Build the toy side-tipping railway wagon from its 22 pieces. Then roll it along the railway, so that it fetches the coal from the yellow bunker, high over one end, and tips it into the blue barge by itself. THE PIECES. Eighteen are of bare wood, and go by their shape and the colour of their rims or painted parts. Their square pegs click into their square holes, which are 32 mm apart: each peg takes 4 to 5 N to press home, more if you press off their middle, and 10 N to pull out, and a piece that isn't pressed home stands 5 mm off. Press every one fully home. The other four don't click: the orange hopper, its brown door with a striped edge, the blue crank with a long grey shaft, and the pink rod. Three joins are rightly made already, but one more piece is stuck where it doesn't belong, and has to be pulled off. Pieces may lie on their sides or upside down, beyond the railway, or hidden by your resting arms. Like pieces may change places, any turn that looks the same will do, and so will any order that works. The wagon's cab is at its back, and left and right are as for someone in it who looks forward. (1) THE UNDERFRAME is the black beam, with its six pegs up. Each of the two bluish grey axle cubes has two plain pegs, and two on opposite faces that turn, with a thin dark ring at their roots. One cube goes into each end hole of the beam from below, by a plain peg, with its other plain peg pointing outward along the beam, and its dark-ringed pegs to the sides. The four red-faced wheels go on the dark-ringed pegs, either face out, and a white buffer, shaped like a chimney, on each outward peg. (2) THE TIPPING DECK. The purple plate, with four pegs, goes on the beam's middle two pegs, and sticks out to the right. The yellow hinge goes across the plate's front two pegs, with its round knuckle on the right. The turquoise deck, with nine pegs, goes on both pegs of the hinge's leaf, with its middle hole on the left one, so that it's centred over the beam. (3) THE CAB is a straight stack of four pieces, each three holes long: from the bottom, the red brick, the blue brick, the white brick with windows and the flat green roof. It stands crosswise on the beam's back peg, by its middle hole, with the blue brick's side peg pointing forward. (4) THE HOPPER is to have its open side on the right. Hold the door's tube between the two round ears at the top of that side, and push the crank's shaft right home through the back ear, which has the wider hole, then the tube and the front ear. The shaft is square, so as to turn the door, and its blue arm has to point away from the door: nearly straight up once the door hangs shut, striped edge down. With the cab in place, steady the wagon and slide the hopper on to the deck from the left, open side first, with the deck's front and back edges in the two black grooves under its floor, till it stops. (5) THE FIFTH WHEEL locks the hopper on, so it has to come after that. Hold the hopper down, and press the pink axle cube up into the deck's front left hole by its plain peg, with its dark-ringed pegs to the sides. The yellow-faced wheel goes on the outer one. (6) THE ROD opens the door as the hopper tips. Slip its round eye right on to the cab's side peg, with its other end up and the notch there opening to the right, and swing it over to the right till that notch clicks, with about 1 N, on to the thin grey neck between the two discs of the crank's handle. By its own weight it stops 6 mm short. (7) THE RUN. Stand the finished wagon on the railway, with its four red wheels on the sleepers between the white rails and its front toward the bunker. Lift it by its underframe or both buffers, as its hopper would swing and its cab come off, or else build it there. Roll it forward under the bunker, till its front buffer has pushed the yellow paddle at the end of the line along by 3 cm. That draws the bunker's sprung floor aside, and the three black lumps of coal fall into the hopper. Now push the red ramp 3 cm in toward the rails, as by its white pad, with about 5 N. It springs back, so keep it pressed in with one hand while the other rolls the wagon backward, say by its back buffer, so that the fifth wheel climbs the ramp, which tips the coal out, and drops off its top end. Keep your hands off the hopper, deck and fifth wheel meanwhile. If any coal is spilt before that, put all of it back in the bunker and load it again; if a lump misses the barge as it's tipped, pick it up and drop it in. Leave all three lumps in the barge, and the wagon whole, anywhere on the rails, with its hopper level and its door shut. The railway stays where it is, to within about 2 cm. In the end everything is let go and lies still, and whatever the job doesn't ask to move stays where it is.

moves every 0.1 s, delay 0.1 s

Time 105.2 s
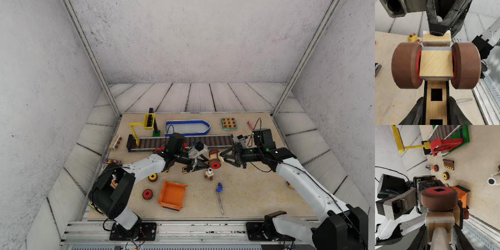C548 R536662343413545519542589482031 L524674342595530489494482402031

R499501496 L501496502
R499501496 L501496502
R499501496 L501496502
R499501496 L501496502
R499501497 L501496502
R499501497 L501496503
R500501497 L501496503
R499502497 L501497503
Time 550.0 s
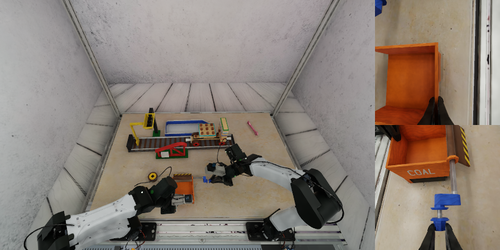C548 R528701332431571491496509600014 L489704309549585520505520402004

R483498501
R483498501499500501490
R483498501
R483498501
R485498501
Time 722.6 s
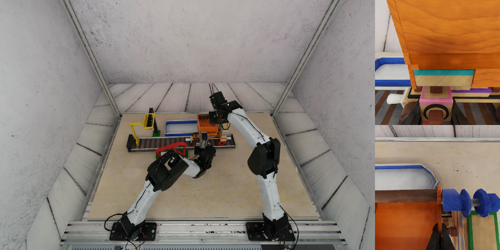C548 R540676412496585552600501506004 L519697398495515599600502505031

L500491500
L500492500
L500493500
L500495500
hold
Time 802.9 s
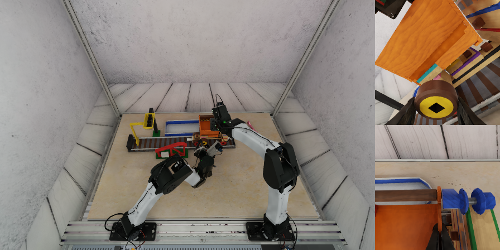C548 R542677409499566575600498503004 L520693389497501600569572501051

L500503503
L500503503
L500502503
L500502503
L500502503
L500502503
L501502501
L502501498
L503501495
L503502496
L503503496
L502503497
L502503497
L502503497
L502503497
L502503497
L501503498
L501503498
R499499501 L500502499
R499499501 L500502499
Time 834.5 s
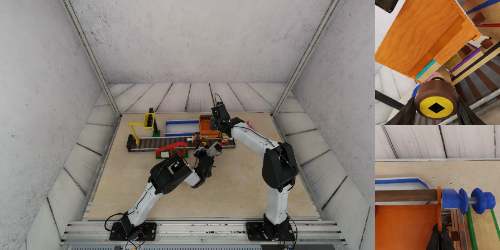C548 R542676409501567574600497501004 L520694388498502600569572500051

R501505499 L504499481
R500505499 L504498480
R500505499 L503498479
R500505499 L503497481
R501505499 L503497484
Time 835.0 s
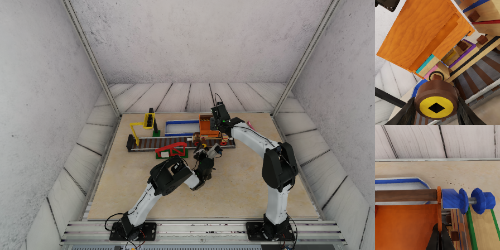C548 R542676409501567574600497501004 L520694385498503600569573499051

R501505499 L503497487
R501505499 L502497488
R500505499 L502498488
R500505498 L502498488
R500505499 L503498488
R501504499 L503498488
R501505499 L503497488
R501505499 L503497488
R500505499 L503497488
R501504499 L503498488
R501505499 L503498488
R501505499 L503498490
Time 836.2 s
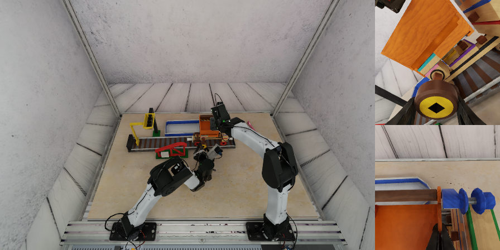C548 R542676409501567574600497501004 L520694384498503600569572500051

R500505499 L502498493
R501505499 L501498493
R501505499 L501498494
R501505499 L501498495
R500504499 L501499495
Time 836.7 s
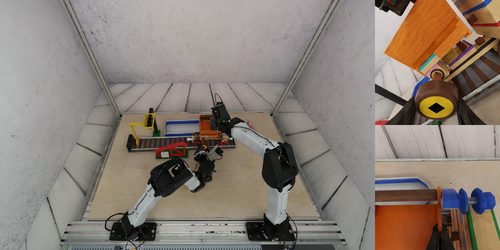C548 R542676409501567574600497501004 L520694383497502600569572500051

R500504499 L501499496
R500504499 L501500496
R500504499 L501500496
R501504499 L502500495
R501504499 L501500496
R501504499 L501500496
R500504499 L502500496
R500503499 L501500500501501493490
R500502499 L501500505501501486490
R500502499 L502500505501501487490
R500502499 L503500506501501486490
R500502499 L503500509501501486490
R500502499 L503500511500500487490
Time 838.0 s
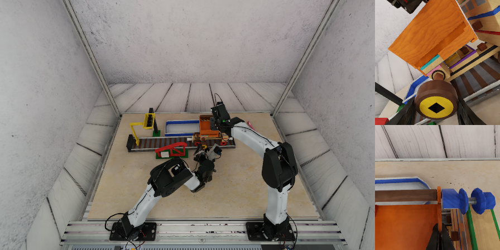C548 R542676409501568574600497501004 L520693383498502600578563501051

R500502499 L502502511500500487490
R501502499 L503505511499501487490
R501502499 L503508508499501491490
R501502499 L503509508499501493490
R500502499 L503510507499501494490
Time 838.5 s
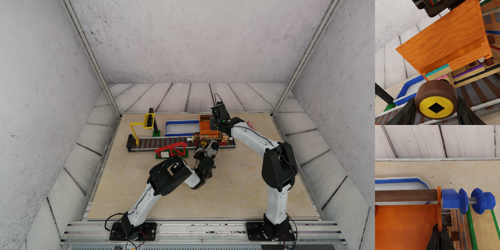C548 R542676409501568574600497501004 L520691386497500600588548503051

R500502499 L504511506498501497490
R500502499 L503512505
R501502499 L503513504498501501490
R501502499 L503514503498501502490
R501502499 L503513503498501503490
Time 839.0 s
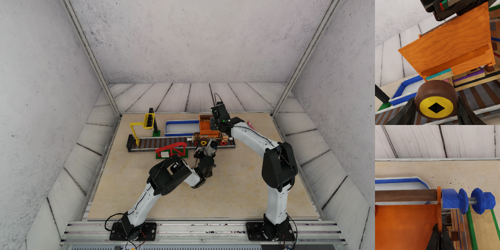C548 R542676409501568574600497501004 L520690387497500600591542503051

R501502499 L502513503498501503490
R501502499 L502513503498501503490
R501502499 L502513503498501503490
R501502499 L502513503498501503490
R500502499 L503513503498501503490
R500502499 L502513502498501503490
R500502499 L502512501498501503490
R501502499 L501509501498501503490
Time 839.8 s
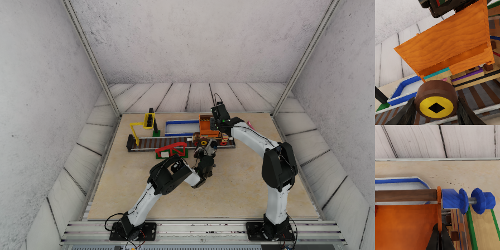C548 R542676409501568574600497501004 L521691388498501600591542502051

R501502499 L501509501
R501502499 L501509500
R500502499 L500508500
R500502499 L500508500
R500502499 L500508500
R501502499 L500508500
R501502499 L500508500
R501502499 L500508500
R500502499 L500507500
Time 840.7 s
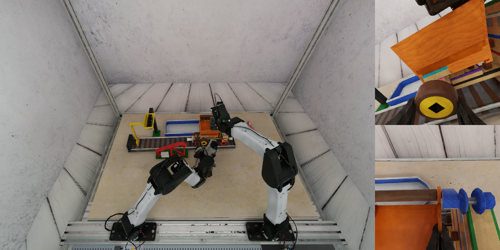C548 R542676409501568574600497501004 L521692388498501600590543501051

R500502499 L500504500
R500502499
R501502499
R501502499
hold
R501502499 L500499501
R500502499 L500499502
L500499503
R500502499 L500499504
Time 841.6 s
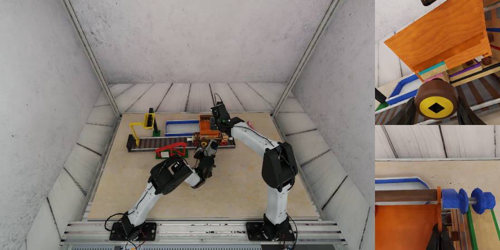C548 R542676409501568574600497501004 L521693388498502600590545500051

R501502499 L500499505
L501499505
R501502499 L501499504
L502499503
L501499503
R500502499 L501499503
R500502499 L501499503
L501499503
R501502499 L501499503
R501502499 L501499503
L501499503
L501499503
L501499503
L501499503
L501499503
L501499503
L501499503
L501499500
L500500498
L501500498
L502499498
L502499498
L502499498
L502499498
L502499498
L502500498
L502499498
L502499499
hold
L502499499
L502499499
L502500499
L501499499
hold
L500500498
L500500497
L500500497
L499500498
L500500498
L501499498
L501499498
L501500498
L502499498
L502499498
L502499498
L502500498
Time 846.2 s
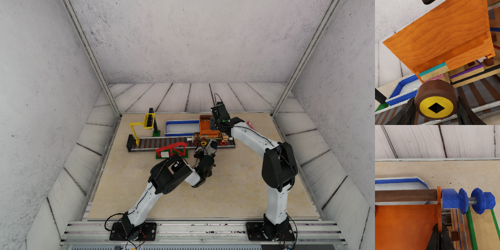C548 R542676409501568574600497501004 L521693389498502600590545501051

L501500498
L501500498
L501500498
L501500498
L501500498
L501500498
L501501498
L501501498
L500501498
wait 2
L500500500
hold
L500500501
hold
L500501502
L500501503
L500501503
L499501503
L498501503
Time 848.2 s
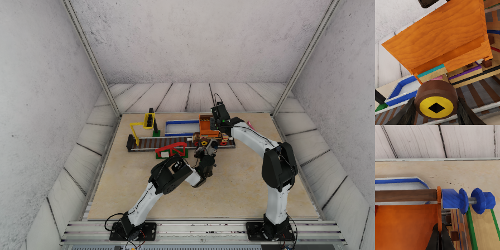C548 R542676409501568574600497501004 L521693389498502600590544501051

L498501502
L499501502
L499501502
L499501502
L499501502
L499501502
L499501502
L499501502
L499501502
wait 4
L498499501
R501502499 L497499501500499500490
R502502499 L496499501
R503502499500500499498 L495498502
R503502499 L494498502501498500490
R503502500 L493498502
R503502500 L494498502
R503502500 L494498502
R503502500 L494498502
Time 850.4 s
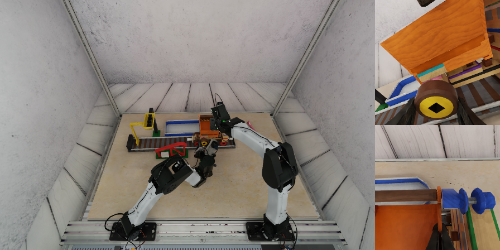C548 R542676409501567574600497501004 L521693389498502600589545501051

R503502500 L494498502
R503502500 L494498502
R503502500 L494498502
R503502500 L496499500
R503502500 L496499500
R503502500 L496499500
R503502500 L496499500
R503502500 L496499500
R503502500 L496499500
R503502500 L496499500
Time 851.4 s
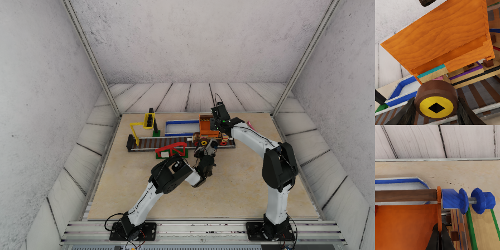C548 R542676409501567574600497501004 L521693389498502600589545501051

R503502500 L496499500
R503502500 L496499500
R503502500 L496499500
R504502500 L497499500
R503502500 L497499501
R503502500 L497499501
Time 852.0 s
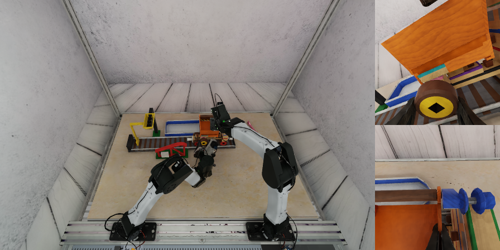C548 R542676409501567574600498501004 L521693389498501600589545501051

R503502500 L497499501
R504502500 L497499501
R503502500 L497499501
R503502500 L497499501
R504502500 L497499501
R503502500 L497499501
R502501500 L498499502
R501501499 L500500504500500501490
R501502498 L498499507
R501503497498500499498 L496499509
R501504496 L493498512500498500490
R502506495497499498498 L491497515500497499490
R502507493496499498498 L487495518501496499490
R502508491495499497498 L484494522501494498490
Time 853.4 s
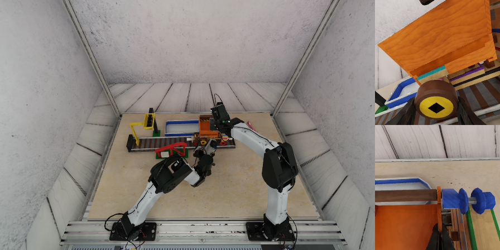C548 R542677409501567574600498501004 L520693390499501600589545500051

R502508492495499497498 L483495520501494499490
R503508492495499497498 L483496518501493499490
R503508492495499497498 L485496516501494499490
R503508492495499497498 L487497516501495499490
R503508492495499497498 L487496516501496499490
R504508492495499497498 L488494516501496498490
R504505495497499498498 L492496511501497499490
R504503498498499498498 L497498506500498499490
R504501500499500499498 L501499502500499500490
R503499502500500499498 L505500498500500500490
R503499502 L505501498
R503499502 L504500499
R503499502 L504500499
R503499502 L504500499
R503499502 L504500499
R503499502 L504500499
R503499502 L504500499
R503498502 L504500499
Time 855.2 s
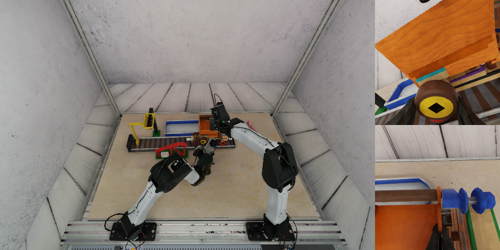C548 R542677409501567574600499500004 L520693391498501600589545501051

R503498502 L504500500
R503498502 L504501500
R503498502 L504500500
R503498502 L504501500
R502498502 L504501500
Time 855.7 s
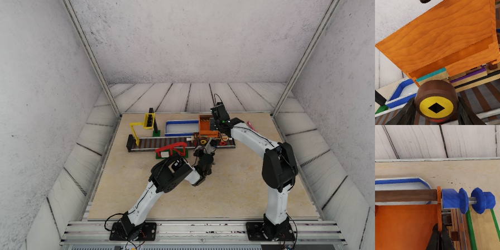C548 R542677409500567574600499501004 L520693391497501600589545502051

R502499501 L504501500
R502499501 L504501500
R502498501 L503501500
R502498501 L503501499
R502499501 L503501499
R502499501 L503501499
R502498501 L503501500
R502498501 L503501499
R502498501 L503501499
R502498501 L503501499
R502498501 L503501499
R502498501 L503501499
R498496501502499500523 L505500499500503500526
R493494502503498502523 L506500498500503500526
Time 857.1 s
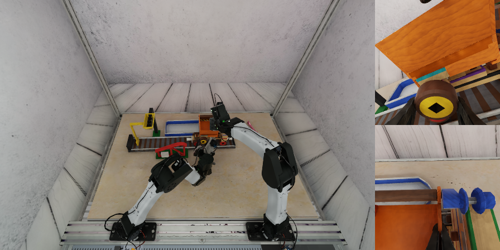C548 R542677409501568573600498501006 L520693391497501600589545502052

R491493502503498503517 L505500499500503500523
R484491504505498507500 L505500499
R479490504505497509500 L505500499
R477490503505497510500 L505500499
R477490503505497510500 L504500491
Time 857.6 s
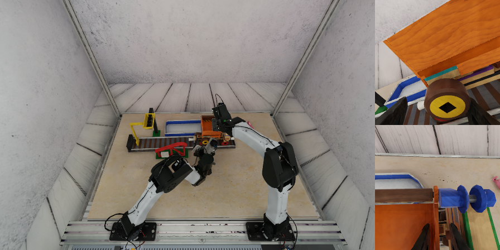C548 R546678408506569572600491500025 L520693391498501600589545501076

R477490503505497510500 L504500485500501500500
R477490503505497510500 L502500482
R477490503505497510500 L501499484
R479490504505497509500 L500497485
R480490504505497509500 L499495486
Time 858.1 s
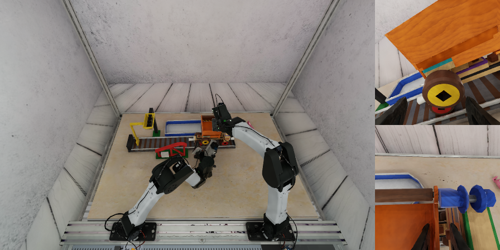C548 R546678408506569572600492500025 L521695388498502600589546501076

R483490505505498508500 L499494485
R486490505505498507500 L500492485
R488490505505499506500 L501489485501500498500
R488490505505499506500 L500488486
R488491505505499506500 L500487489502500498500
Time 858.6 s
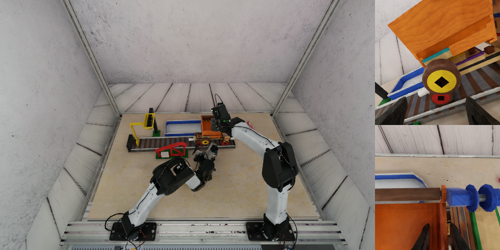C548 R544678408503569572600494501025 L520697385497503600588547501076

R488490505505499506500 L500487491502500498500
R489490505505499506500 L500488494
R489491505505499506500 L500489494
R489490505505499506500 L501489494
R489491505505499506500 L501490494
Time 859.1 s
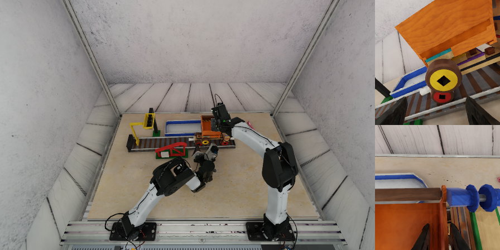C548 R544678408503569572600494501025 L520696384496502600589546503076

R489491505505499506500 L501490494
R489491505505499506500 L501490494
R489491505505499506500 L502490494
R489491504504499506500 L502490494
R489491504504499506500 L502490496
R489491504504499505500 L501492497
R489491504504499505500 L501493497
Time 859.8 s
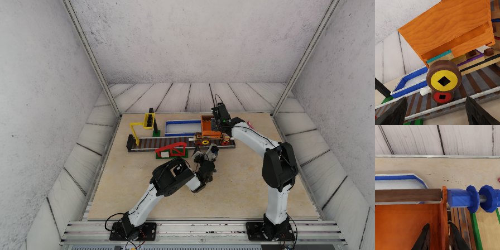C548 R544678408503569572600495501025 L520695383496502600589546503076

R489491504504499505500 L501492497
R490491504504499505500 L501493497
R490491504504499505500 L501493497
R490491505504499505500 L501492497
R491491505505499505500 L501493497
R492491505505499505500 L501493497
R492491505504499504500 L501493497
R493493504504499504500 L501493497
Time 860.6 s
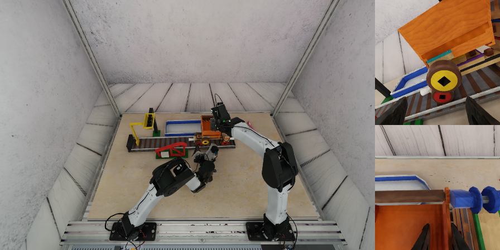C548 R543677409502569573600496501025 L520695383496502600589546503076

R493493503503499504500 L501492497
R493493503503499504500 L501493497
R493493503503499504500 L501495498
R493493503503499504500 L500498499
R494493503503499503500
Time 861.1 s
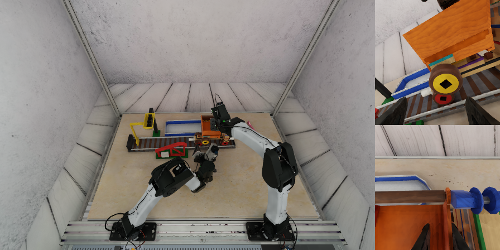C548 R543677409502568573600496501025 L520693383496501600589545503076

R494494503503500503500
R495494503503500503500
R495494503503500503500
R495490501503499503500 L501499497
R494487500503499503500 L501499495
R495480496503499503500 L501499491
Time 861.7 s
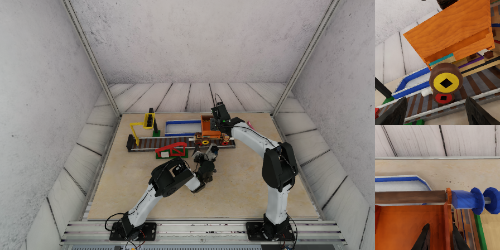C548 R543677409501568573600497501025 L520693382497501600589546503076

R495473492503499503500 L501500489
R498461489504499503500 L500499489
R500447488505499504500 L500499491
R508427490508498505500 L499499495
R516413494511498506500 L498499498
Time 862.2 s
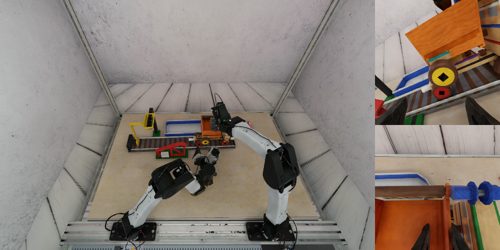C548 R543674407501569572600496502025 L521694378498501600589546501076

R529416499511496505500 L498499499
R539425503510495503500 L498499500
R549456511506493500500
R550481517502491497500
R552506521499488496500
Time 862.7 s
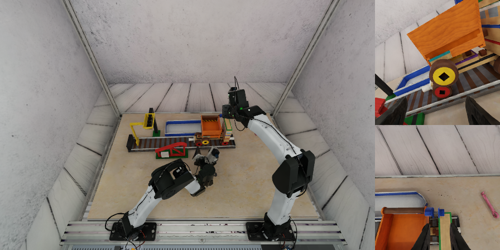C548 R556652410497562578600501503025 L521693378497501600589546502076

R553519525498487495500
R555531527498485495500
R555539527498484496500
R554542523499484497500
R552539520501484497500
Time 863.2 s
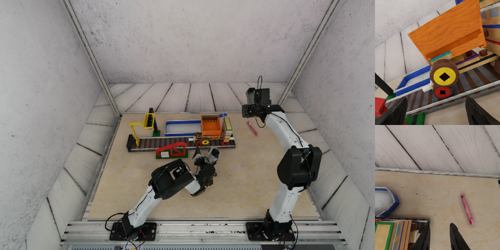C548 R584663418494568573599497511025 L521693378497501600589545502076

R543542519502485498500
R536547520502486499500
R526559521500487501500
R521567520499489501500
R516566516499490502500
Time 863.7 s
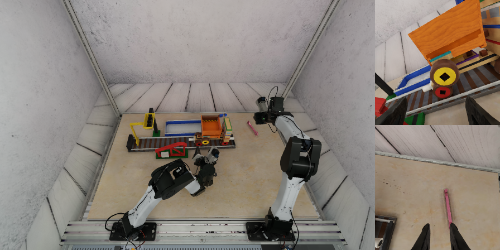C548 R605685424488573568598497520025 L520693378497501600589545502076

R515561513499492502500
R512542510502493502500
R510528508503494501500
R504509508505495501500
R500499507505496501500
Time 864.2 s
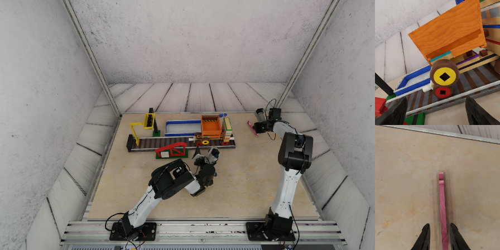C548 R611709426483577562597501525025 L520693378497501600589545502076

R498496506504496501500
R498497504504497501500
R499497504503497501500
R499498503503497501500
R499498503502497501500
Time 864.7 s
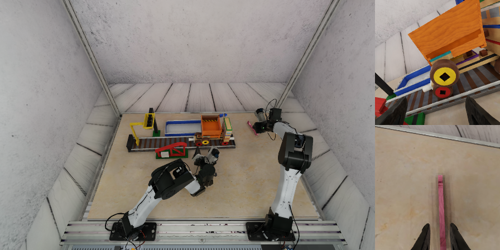C548 R611708427482575563596501527025 L520693378497501600589545502076

R499499503502497501500
R499498503502498501500
R499498503502498501500
R499499503502498501500
R499499503502498501500
R499498503502498501500
R499499503502498501500
R499499503502498501500
R499499503502498501500
R499498503502498501500
R499498503502498501500
R499499502502498501500
R500499503
R500499503
R500499502
R500499502
R500498502
R500498502
R499507507502498500509
R498513511502499500509
R498515512502499500505
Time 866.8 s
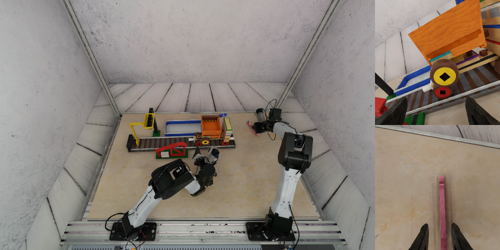C548 R610709427481575563596501527031 L520693378497501600589545502076

R498513513
R499505514503499500500
R499499516504499500500
R498498515504499500500
R497498511504499500500
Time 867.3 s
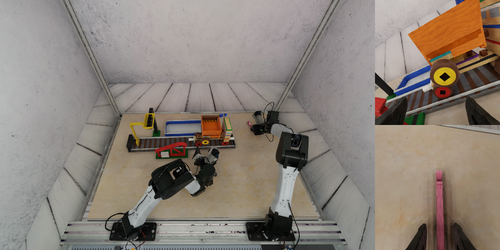C548 R611717429481576562596502527033 L520693378497501600589545502076

R496500510503499500500
R496501510
R496503510
R496501509
R496499507
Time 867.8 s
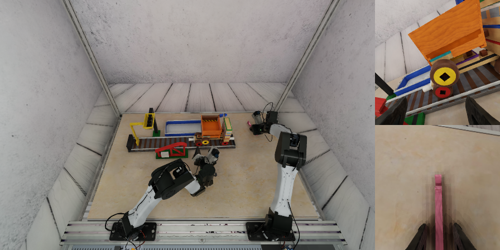C548 R611718431481575563596501528033 L520693378497501600589545502076

R497499506
R497499505
R497499505
R497500505
R497499505
R497499505
R497499505
R497499505
R497500505
R497500504
R498500502
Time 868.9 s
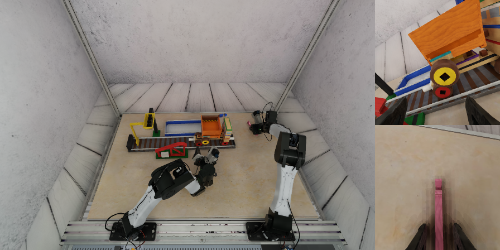C548 R610718432481575564596501528033 L520693378497501600589545502076

hold
hold
R499500501500500500467
R499500501500500500467
R500500501500501500486
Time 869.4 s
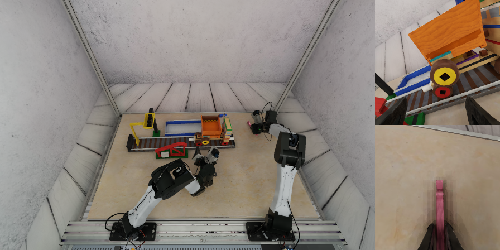C548 R610718433481574564596500529011 L520693378497501600589545502076

R499502497499500501494
R499501497499500501495
R499500497499500501495
R499500497
R499500497
R499500497
R499500497
R499500497
R499500497
R499500497
R499500498
R499499498
R499499498
R499499498
R499499498
R500499498
R500499498
R500500498
R499499498
R500499498
R500500498
R500500498
hold
R500499498
R500497498 L501500493500500500460
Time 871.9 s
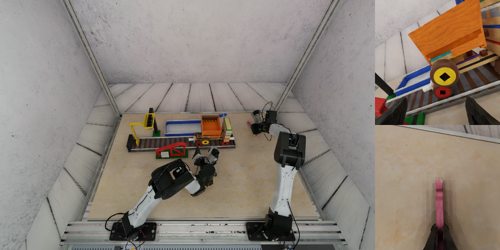C548 R610718433481574564596501528007 L520693378497501600589545502076

R500494498 L501500487500500500460
R499485498 L504495482500504499471
R499476498 L506488480500507498492
R494462496500498499494 L511473491501516496500
R489446497503497498494 L516463502502524494500
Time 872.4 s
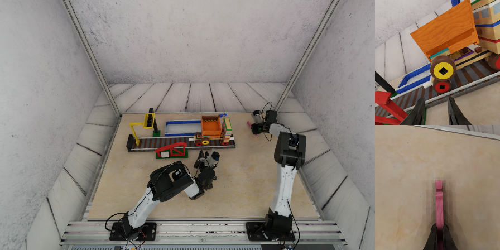C548 R609718431480576562596502528007 L521692373501501600589547499030

R477425497508492497494 L519456509502533494500
R467410497512488496494 L519455513502539495500
R457405489513484495494 L517459506501543497500
R452410481512482495494 L519464496501546499500
R451421471511481494494 L518479481499549501500
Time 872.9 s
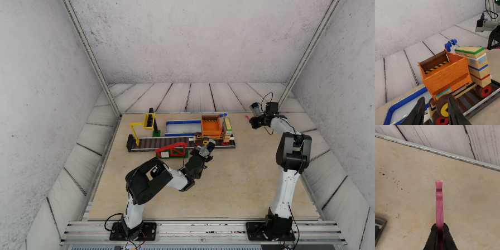C548 R599695428474572564592499538007 L523671377536494593586539469030

R452427466510481494494 L516492472497550503500
R454431461510481494494 L510511463494550505500
R456430459512481494494 L506523456492550506500
R457432453512480494494 L499529446490550506500
R458434449513480494494 L493530440489550505500
